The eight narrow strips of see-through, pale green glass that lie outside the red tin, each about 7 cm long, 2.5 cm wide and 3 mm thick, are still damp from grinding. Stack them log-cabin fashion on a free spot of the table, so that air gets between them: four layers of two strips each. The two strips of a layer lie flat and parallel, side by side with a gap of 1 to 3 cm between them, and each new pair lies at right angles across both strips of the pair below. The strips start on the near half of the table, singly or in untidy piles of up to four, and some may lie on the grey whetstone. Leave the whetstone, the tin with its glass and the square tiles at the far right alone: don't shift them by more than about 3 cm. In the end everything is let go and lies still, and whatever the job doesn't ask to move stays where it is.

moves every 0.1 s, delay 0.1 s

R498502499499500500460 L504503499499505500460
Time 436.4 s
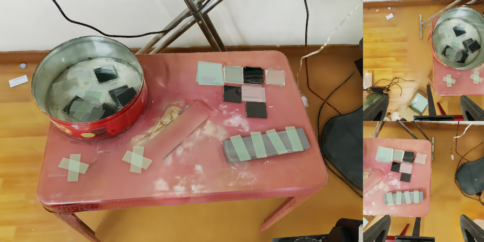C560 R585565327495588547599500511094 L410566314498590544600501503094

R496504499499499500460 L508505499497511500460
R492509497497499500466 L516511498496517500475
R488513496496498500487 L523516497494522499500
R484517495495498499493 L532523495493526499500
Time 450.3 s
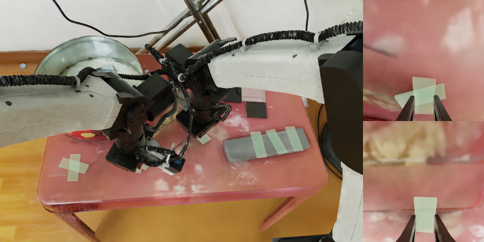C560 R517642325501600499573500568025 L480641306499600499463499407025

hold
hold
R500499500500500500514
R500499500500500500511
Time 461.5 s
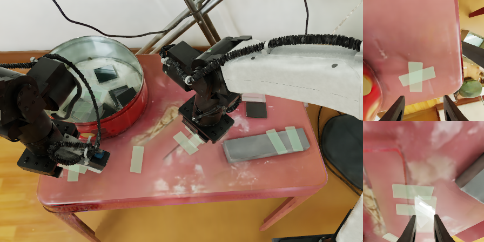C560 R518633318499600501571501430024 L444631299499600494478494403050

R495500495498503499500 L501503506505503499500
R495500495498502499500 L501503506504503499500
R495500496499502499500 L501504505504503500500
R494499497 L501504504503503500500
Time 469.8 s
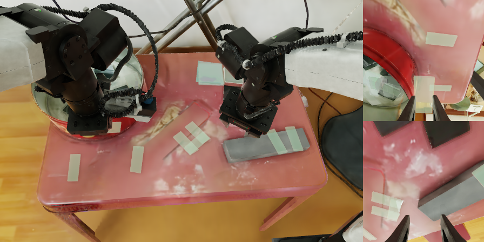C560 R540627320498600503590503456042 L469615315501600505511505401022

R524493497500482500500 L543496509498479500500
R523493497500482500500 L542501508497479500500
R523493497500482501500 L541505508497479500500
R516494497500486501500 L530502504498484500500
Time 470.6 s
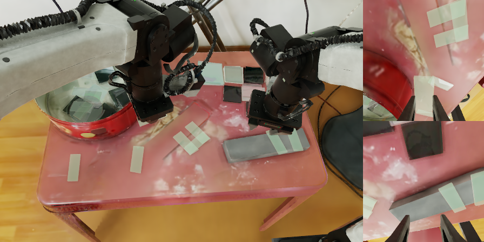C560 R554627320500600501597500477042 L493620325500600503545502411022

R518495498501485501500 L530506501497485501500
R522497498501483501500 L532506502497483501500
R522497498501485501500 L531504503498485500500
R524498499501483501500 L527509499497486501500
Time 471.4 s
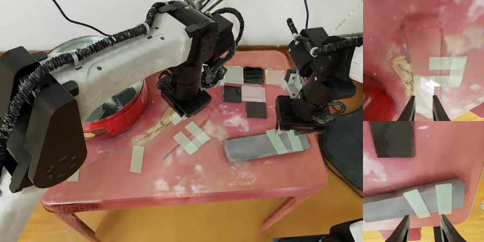C560 R568629319500600498600500497042 L506627330498600501566502425022

R514499502502486501500 L507508491
R510498503503488501500 L507509491
R507498504503490501500 L508510492
R505499504504492501500 L509511494
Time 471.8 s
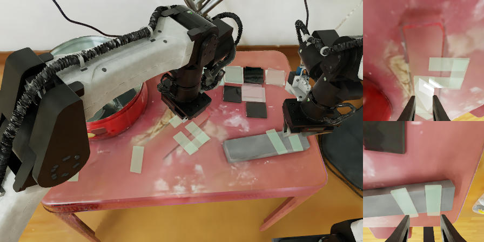C560 R572629318501600496600500507042 L505629329497600499568501427022

R505499504504493501500 L510511494
R505499505504494501500 L511511495
R505499506504494501500 L511511495
R503498508505495501500 L511508495
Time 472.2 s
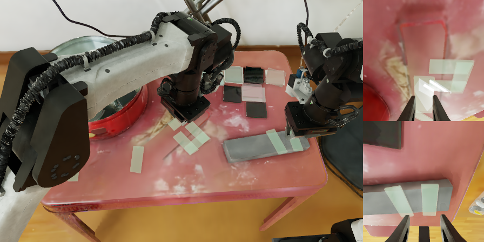C560 R574630318501600495599500511042 L505632329497600499568501427022

R501498507505496501500 L510506495
R500497507505496501500 L510505494
R499497506504497501500 L510504494
R499497507504497501500 L510503494
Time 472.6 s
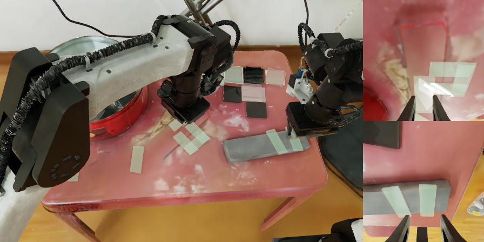C560 R574630318501600495599499512042 L506633329497600499568501427022

R499497507504497501500 L510502494
R499497506504498501500 L509502494
R499497505504498501500 L506502496
R500497503 L503501499
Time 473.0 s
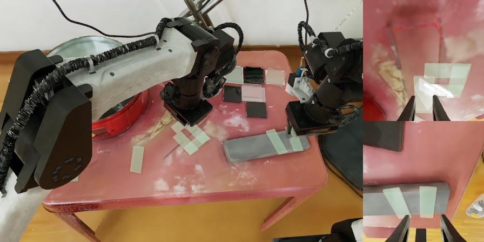C560 R574630319501600498599499514042 L508634327498600498567500426022

hold
hold
hold
hold
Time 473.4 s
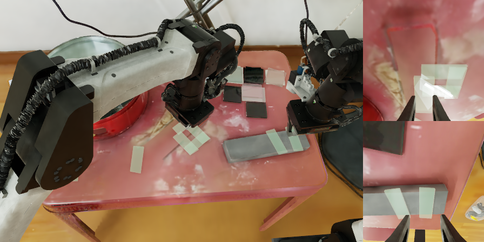C560 R575629320501600500599499515042 L508634327498600498567500426022

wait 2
R501506499499501501500 L500503498
R502511498499502501500 L500506496
R503514497 L500508494
R501513499 L500508494
R499511501 L502505496
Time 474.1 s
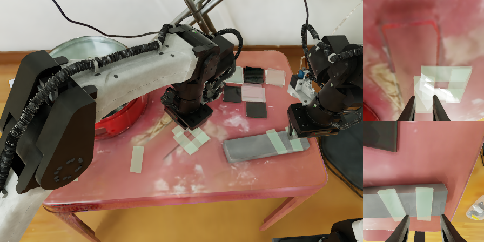C560 R576632318501600499599499513042 L507637326497600497568500427022

R498510502 L503504497
R499511501 L503504498
R499512500 L503504498
R499512499 L502504498
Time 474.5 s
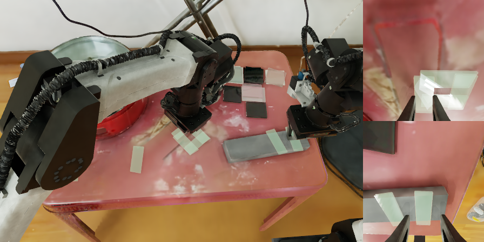C560 R576633319501600501599499513042 L507640326498600498568500427022

R499510499 L502502497
R499508499 L501501497
R499507499 L501499497
R499507498 L501499496
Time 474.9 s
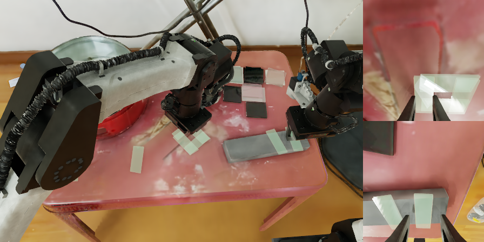C560 R576634319501600502599499513042 L508641327499600498568500427022

R499507498 L501499496
R499506498 L500499496
R499503499 L500499496
L500499496
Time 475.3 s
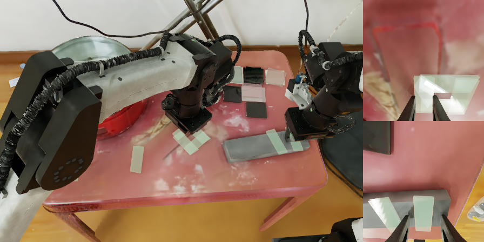C560 R576636319501600499599499513042 L508641327499600498568500427022

L500499496
L500499496
R499500500500501500475 L500499496500501501514
R499500500500501500475 L500499496500501501511
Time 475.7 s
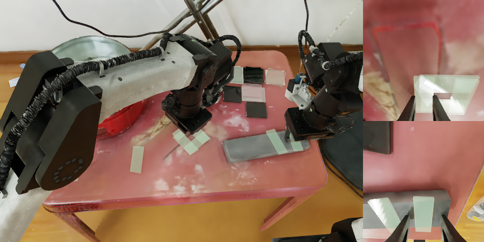C560 R576636319501600499599499513031 L508641326499600498568500427026

R499500500500501500486 L500498497500501500506
R499500500500500500495 L500495502
R499500500500500500495 L498495504
R499500500500500500495 L499495504
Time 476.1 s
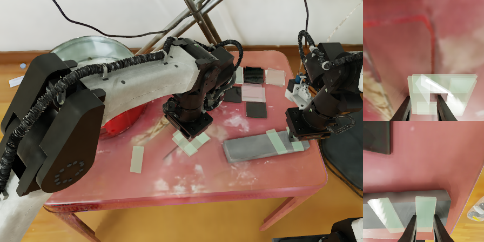C560 R576636319501600499599499513022 L508642325498600498567500426033

R500500500500500500505 L499495504
L499495503
L500495502
L500495502
L500496501
L501495501
L501495501
L500496501
L500496501
L500497501
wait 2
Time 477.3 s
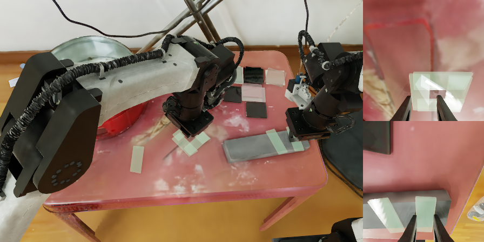C560 R576636319501600499599499513022 L509640325499600499567500426033

hold
L499502500
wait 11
R499495502503500500500 L502492501502500499500
R499490504505500501500 L504483503503500497500
R500484507508501501500 L505472504505500495500
R500478509511501501500 L506462506507500493500
R492478508510498501500 L502464502507497494500
R485481506507496501500 L497472498505494496500
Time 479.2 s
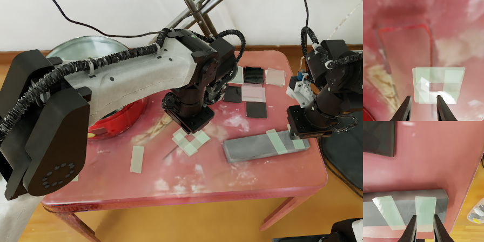C560 R576633320500600505599499513022 L509633326503600503567500426033

R473486505503493500500 L489483492503489497500
R462486505502490500500 L485489489503484498500
R457485507501488500500 L481490487504480497518
R456488506499489500500 L483487490506477496518
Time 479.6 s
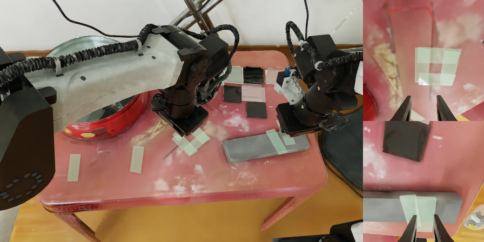C560 R565630322499600508597499526022 L503630320502600502574500432040

R464491503498491499500 L487487495507479496510
R464493501497491499500 L488490497508478496500
R463493500497490499500 L485495496508478497500
R465493501498491499500 L485497496508479498500
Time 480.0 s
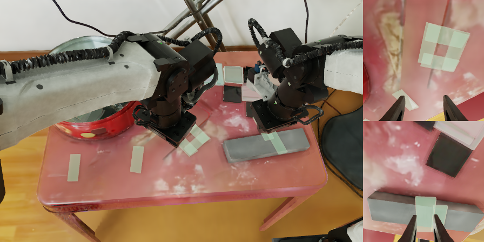C560 R553630323499600506593499537022 L498628315504600504583499444050

R463495501498490499500 L484497496508479498500
R461495500497490498500 L485498497509478497500
R464496501498491498500 L486498497509479498500
R462496501498490498500 L485500496509479498500
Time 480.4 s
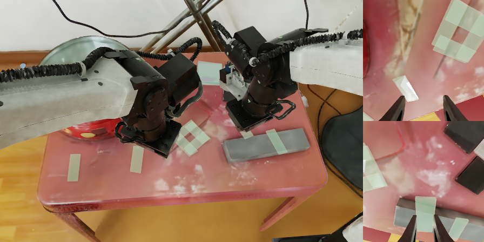C560 R538630324499600504586499550022 L489629309503600507593500462050

R464497500498490498500 L486502497509479498500
R465497501498490498500 L486504496508479498500
R470498499498491498500 L489502498508481499500
R477499498497493498500 L492500501508484499500
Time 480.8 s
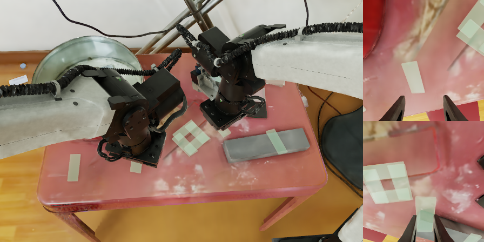C560 R526632325499600503580499559022 L483632305501599510598501479050

R482499498498494498500 L494499503508486499500
R485499498498494498500 L495498503508488499500
R488498498498495499500 L497498503507490500500
R489497498498495499500 L498500504507492500500
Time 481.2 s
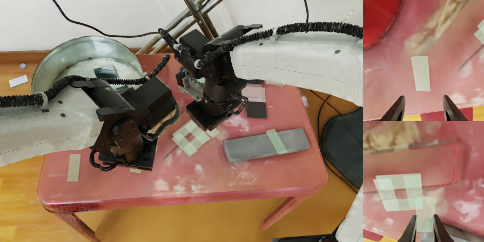C560 R521633325500600501578499563022 L480633303501599513599501489050

R491497498499495499500 L499502504506493500500
R490498498498495499500 L499503503506493500500
R490498498498495499500 L499503503506494500500
R490498499499495499500 L500502503507494500500
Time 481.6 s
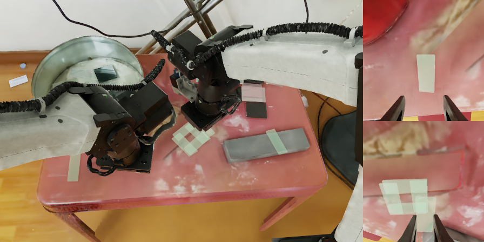C560 R519634325500600501576499565022 L478635302500599513600501493050

R493497497499496499500 L501500504506495500500
R495496497499496499500 L503498505506496500500
R497495498499497499500 L504497506506497500500
R498495499499497499500 L503497505506498500500
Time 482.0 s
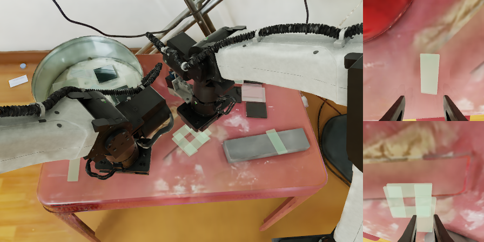C560 R517634325500600501575499566022 L478636302500599514600501496050

R498495498499497499500 L503497505505498501500
R498495498 L503496505505498501500
R499496498 L503496505504498500500
R500498498 L503496504504499500500
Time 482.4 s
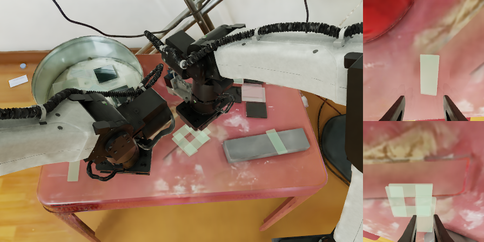C560 R516633325500600501574499567022 L478636302499599516600502497050

R501500498 L502497504
L502498502
hold
hold
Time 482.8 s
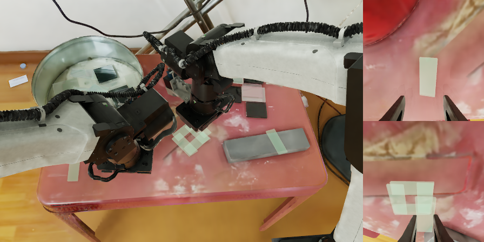C560 R517633325501600500573499568022 L478635303499598519600502498050

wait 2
R499504501 L502505499
R499508500 L504509498
R499511500 L504512497499499500500
R499511500 L502513496
R499512500 L498516496498499502500
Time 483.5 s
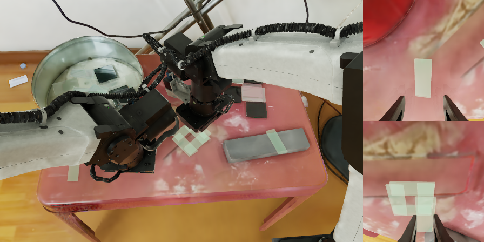C560 R517634325502600499573499568022 L481635304501598521600499498050

R500514500 L496519495497499503500
R500516499 L494522495497500503500
R500517499 L494523495496500503500
R500515499 L494522494496500504500
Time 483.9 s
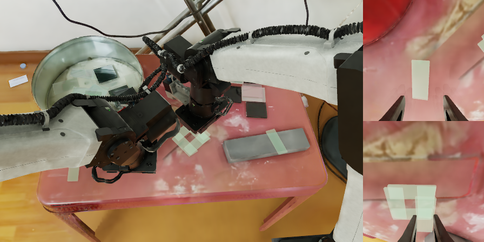C560 R517637324502600499573499568022 L481636304502598522600498498050

R500511500 L495519495496500504500
R500508500 L495517495496500503500
R500507500 L494516495496500503500
R500507500 L494515494496500503500
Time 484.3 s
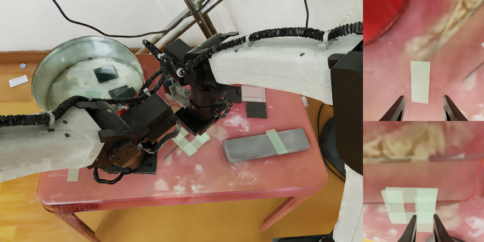C560 R516638325501600499573499569022 L481637304502598522600498498050

R501507500 L494515494496500504500
R501505500 L493515494496500504500
R500503500 L494513494496500503500
L496508496498500502500
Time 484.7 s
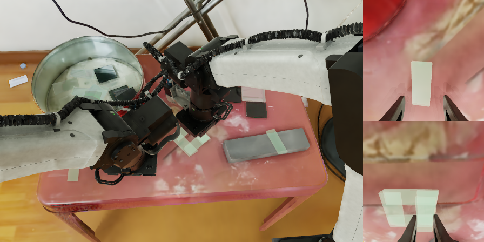C560 R517639324501600500573499569022 L480641303499598519600501498050

L499503499
hold
hold
hold
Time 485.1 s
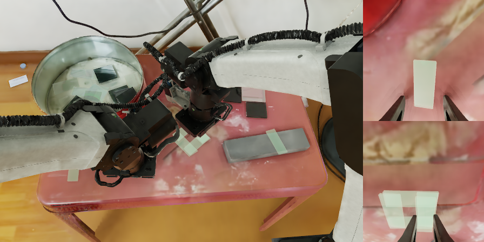C560 R516640324501600500573499568022 L480641303499598519600501498050

hold
hold
L500501499
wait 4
R500500500500501500514 L500501500500500500469
R500500500500501500511 L500501500500500500469
R500500500500501500507 L499501499499500500483
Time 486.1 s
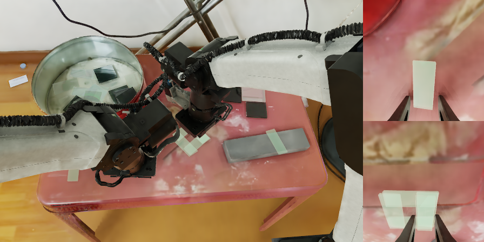C560 R517640324501600500573499568030 L480641303499598520600501498030

L499500499499500500495
L499501499499500500495
L499500499499500500495
L499500499499500500505
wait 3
R499492501501500501500 L502494500501500499500
R497485503503500503500 L503488502503501497500
R496477505505500505500 L505481504505500495500
R494468506507500506500 L506473506507500493500
R501465505507501506500 L511471508506497494500
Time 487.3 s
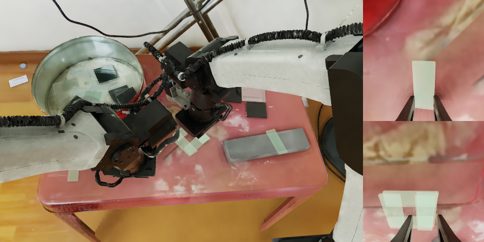C560 R516639325500600501574499568034 L480641303500598520600500498024

R509465503505503505500 L515473509505494495500
R525469498503506502500 L522477511503488497500
R537473495500508500500 L528478513502484498500
R547476494499511499509 L530483513501481500500
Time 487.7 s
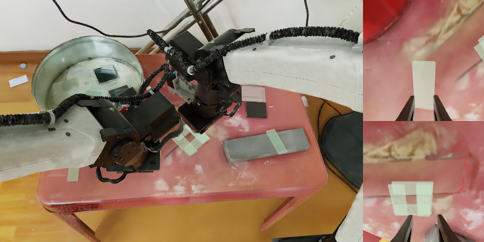C560 R520632324497600505576500565034 L486635305503597523600495506024

R549476494499512499509 L526487511499478503500
R542479493500510499505 L519488509500479504500
R541483492499510499500 L519489509500478504500
R543486492499510499500 L518489509500477504500
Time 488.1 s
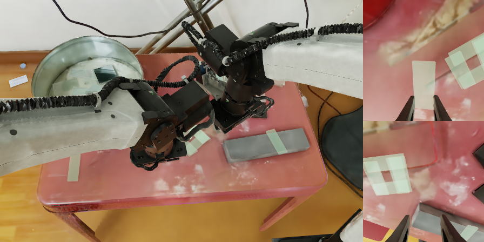C560 R532628323498600503582500557042 L495634308500598520597496522024

R541489493499510499500 L517490509501479504500
R543491492499510500500 L517492508501479504500
R541492492500508500500 L516493507500479505500
R539494492500507500500 L516493507500480505500
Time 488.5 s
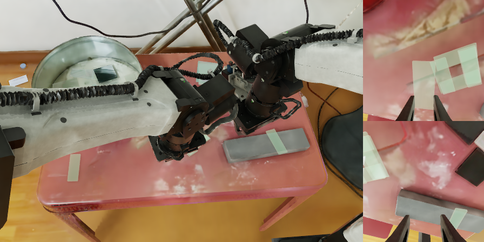C560 R545628321500600501589500546042 L503633311495598517591498541024

R533495494500505500500 L513495506501482505500
R527496496501504500500 L507495503501485505500
R522497497501502500500 L505495502501487505500
R519496498502501501500 L503494502501489505500
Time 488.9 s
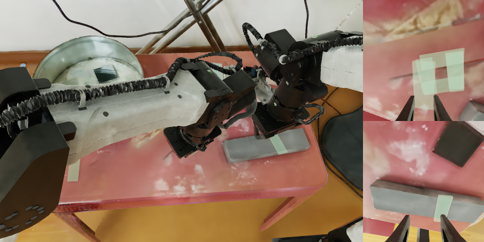C560 R556629318501600498593500537042 L509634314491599514583499556024

R514494501503500501500 L502494502501492504500
R511494502503500501500 L501495501501494504500
R509494503504500501500 L500495500502495504500
R509496503504500501500 L502496501502495504500
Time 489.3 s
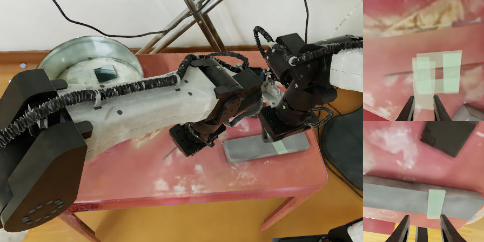C560 R560630317502600496594500535042 L511634315489599513579500561024

R510496503504500501500 L502496501502495504500
R510496505504500501500 L503496502502496504500
R507494506505499501500 L500495501502497504500
R505493506505499501500 L498494500502498504500
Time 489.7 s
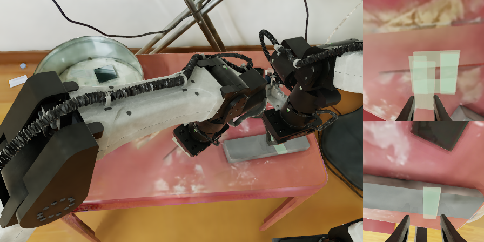C560 R563631316502600495594500533042 L513635315488599512576501565024

R503493506505498501500 L497494499502499503500
R503492506505498501500 L498494500502499503500
R503492506505498501500 L498494500502499503500
R503492506505499501500 L498494500502499503500
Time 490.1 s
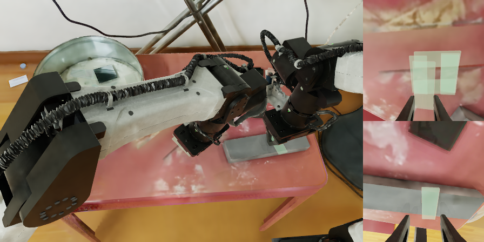C560 R563631316502600496594500534042 L513634315488598512575501566024

R502493505504499501500 L498495500502500503500
R501496503 L498497501
R500499502 L498499501
L498500501
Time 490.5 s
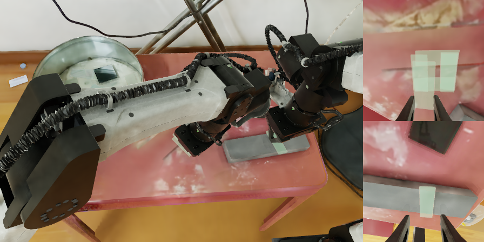C560 R563630317501600499594500535042 L512633315486598514575502566024

hold
hold
hold
R501505500 L498506499
R502509500500502500500 L497509498
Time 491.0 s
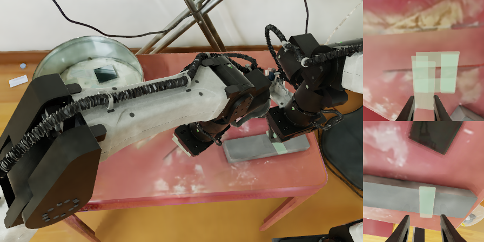C560 R563630317501600499594500535042 L512633315485598514575502566024

R503512499 L495513498
R503512498 L497511500
R502512498 L501509502502500497500
R501512499 L504507504502500496500
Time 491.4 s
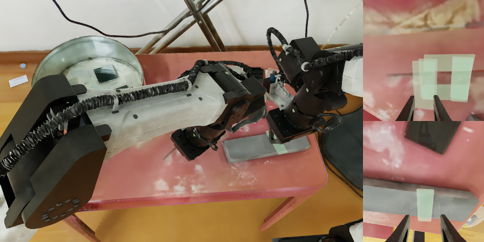C560 R564632317500600500594499533042 L509637313482598512575506566024

R500513499 L504507504502500496500
R500514499 L505507504502500496500
R500513498 L504506504502500497500
R501511497 L503504503502500497500
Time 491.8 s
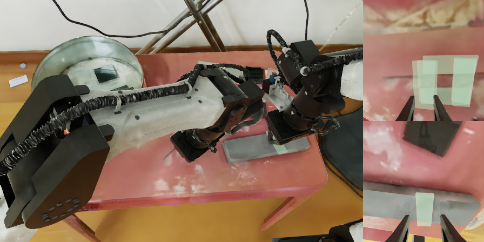C560 R564634318500600502594499533042 L510639313483598513575505566024

R500509497 L503503503
R500508497 L502503503
R501508496497501499500 L503502503
R501508496497501499500 L502502503
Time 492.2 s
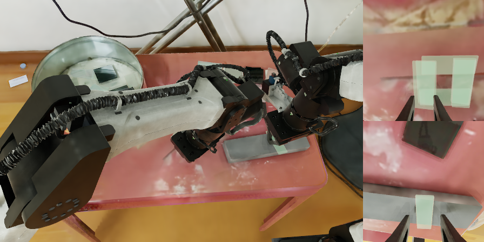C560 R564634318500600502594499533042 L510639314483598513575504566024

R501506496 L502501502
R500504498 L502499502
L501499502
L502499502
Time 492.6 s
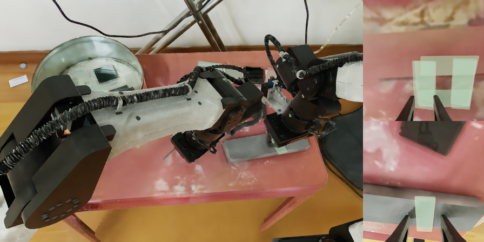C560 R564636317501600500594500533042 L510640314484598513575504566024

L501499502
L501499502
R500500499500500500475 L502499502500500498514
R500500499500500500475 L502499502500500499511
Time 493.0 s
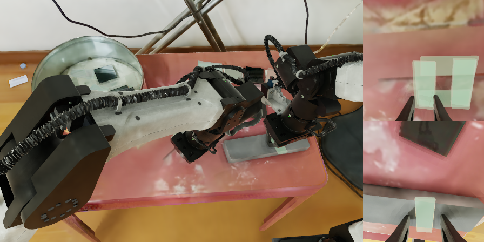C560 R564636317501600500594500533031 L510640314484598514575503566028

R500500499500500500486 L502499501500500499507
R500499500500500500495
R500499500500500500495
R500499500500500500495
